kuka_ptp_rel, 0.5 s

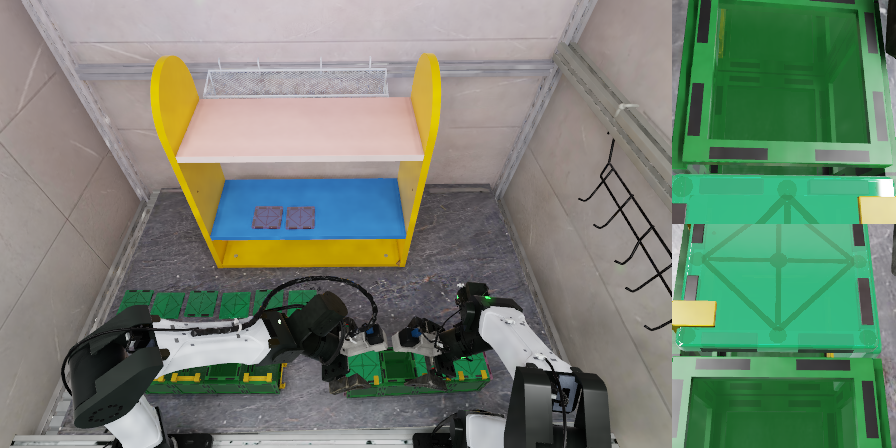R joints -6 74 36 -60 -46 -102, 160 -197 95, -2 73 -68, 100 4 1, 93. L joints -61 101 56 -6 22 16, 154 -104 100, -3 -71 -70, -99 -4 9, 93. Camera -123 -52 888, 64 0 -77, -1 -100 -1

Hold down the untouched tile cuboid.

R: PTP_REL {A1 -0.01, A2 0.84, A3 -1.43, A4 1.04, A5 0.10, A6 -0.39}
R: GRIP(93.2)
L: PTP_REL {A1 0.05, A2 -0.03, A3 0.10, A4 -0.06, A5 0.04, A6 0.05}
L: GRIP(93.2)
